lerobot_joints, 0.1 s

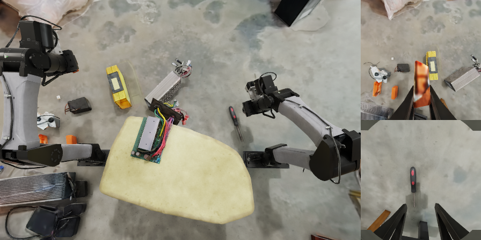R joints 17 75 46 -47 1 2, 237 -325 160, 21 6 -98, 26 -96 0, 58. L joints -2 80 99 -77 -10 -17, 315 424 406, 52 17 -84, 30 -95 0, 24. Camera -76 2 985, 29 1 -96, 1 -100 -1
{"right_j1.pos": 17.2, "right_j2.pos": 75.4, "right_j3.pos": 45.6, "right_j4.pos": -46.9, "right_j5.pos": 1.3, "right_j6.pos": 1.9, "right_grip.pos": 63, "left_j1.pos": -2.3, "left_j2.pos": 79.6, "left_j3.pos": 99.3, "left_j4.pos": -77.3, "left_j5.pos": -10.3, "left_j6.pos": -16.6, "left_grip.pos": 26}

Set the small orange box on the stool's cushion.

{"right_j1.pos": 17.2, "right_j2.pos": 75.4, "right_j3.pos": 45.6, "right_j4.pos": -46.9, "right_j5.pos": 1.3, "right_j6.pos": 1.9, "right_grip.pos": 64, "left_j1.pos": -14.0, "left_j2.pos": 86.3, "left_j3.pos": 115.0, "left_j4.pos": -85.8, "left_j5.pos": -7.6, "left_j6.pos": -12.2, "left_grip.pos": 0}
